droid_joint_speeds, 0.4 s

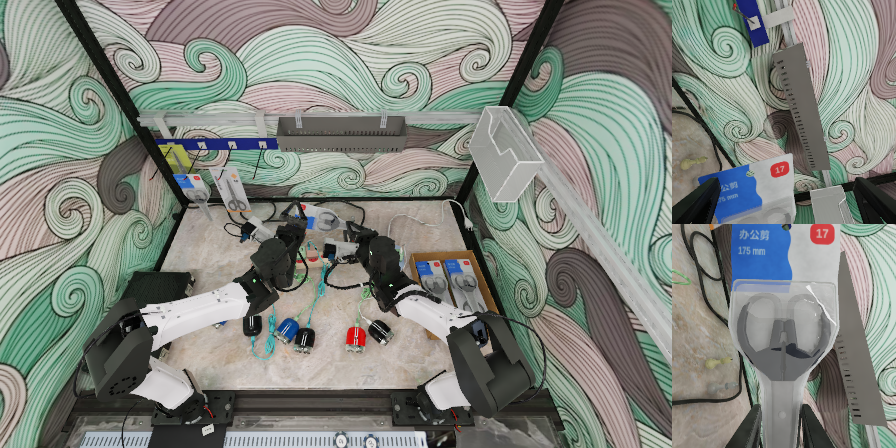R joints 27 83 43 34 1 -72, 404 -96 245, 89 44 -11, 23 -22 95, 29. L joints -48 90 56 36 -45 -70, 392 53 312, 100 -5 2, -4 -31 95, 95. Camera -108 -69 883, 64 1 -77, 0 -100 -1

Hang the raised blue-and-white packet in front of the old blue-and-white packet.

[0.11, 0.31, 0.07, 0.42, 0.03, -0.09, 0.76, 0.00, 0.00, 0.00, 0.00, 0.00, 0.00, 0.01]
